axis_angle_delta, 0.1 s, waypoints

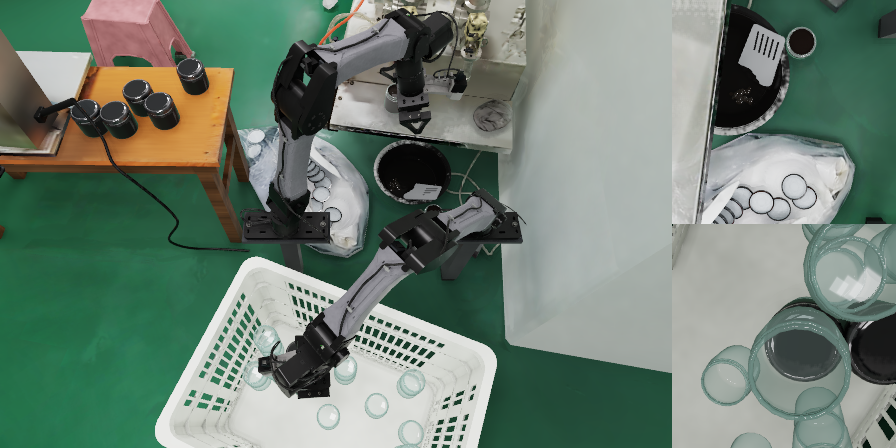R -324 175 246, -5 23 -97, 100 8 -3, 84. L 217 -76 481, -1 -26 -97, -100 0 1, 91. Camera -492 109 1302, 46 0 -89, 0 -100 0

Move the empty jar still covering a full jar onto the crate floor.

right position: 0.3 0.5 0.3; rotation: 0.62 -0.51 -0.60 3.2; gripper: 8.5
left position: -0.1 0.0 0.0; rotation: 0.72 0.37 0.59 0.7; gripper: 9.2
